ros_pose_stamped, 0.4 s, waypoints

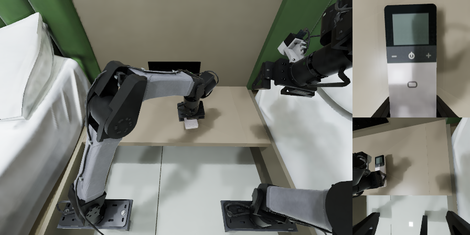R 277 -271 282, 51 16 -84, -3 -98 -20, 92. L 360 -57 44, 27 -3 -96, 9 -99 6, 56. Camera -82 -5 570, 65 1 -76, 1 -100 -1
right_pose: {position: {x: 0.2773, y: -0.2707, z: 0.2821}, orientation: {x: -0.959, y: 0.040, z: -0.262, w: 0.096}}
right_gripper: {position: 0.0920}
left_pose: {position: {x: 0.3603, y: -0.0566, z: 0.0440}, orientation: {x: 0.989, y: 0.050, z: 0.137, w: 0.024}}
left_gripper: {position: 0.0560}

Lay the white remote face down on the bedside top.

right_pose: {position: {x: 0.3021, y: -0.2274, z: 0.2584}, orientation: {x: -0.916, y: 0.087, z: -0.311, w: 0.236}}
left_pose: {position: {x: 0.3686, y: -0.0402, z: 0.1356}, orientation: {x: 0.964, y: 0.110, z: 0.161, w: 0.179}}
left_gripper: {position: 0.0414}
